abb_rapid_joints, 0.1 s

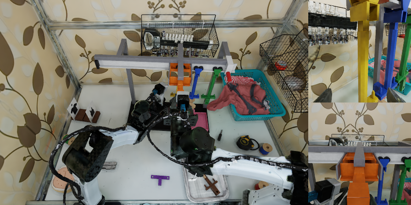R joints 69 85 62 51 72 -28, 279 -29 412, 99 -7 14, -7 -100 0, 22. L joints -35 104 56 56 8 -1, 423 -20 287, 72 -68 15, -69 -73 -1, 68. Camera -115 49 881, 62 2 -78, 0 -100 -2
T_ROB_R: MoveAbsJ [69.0,85.2,62.2,50.6,71.6,-27.5], vmax, fine, tool0;
T_ROB_R: g_MoveTo 22.3;
T_ROB_L: MoveAbsJ [-34.5,103.6,55.6,56.2,8.1,-0.8], vmax, fine, tool0;
T_ROB_L: g_MoveTo 67.8;

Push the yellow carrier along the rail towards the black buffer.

T_ROB_R: g_MoveTo 17.5;
T_ROB_L: MoveAbsJ [-35.1,107.8,61.3,54.0,7.9,-1.0], vmax, fine, tool0;
T_ROB_L: g_MoveTo 67.6;
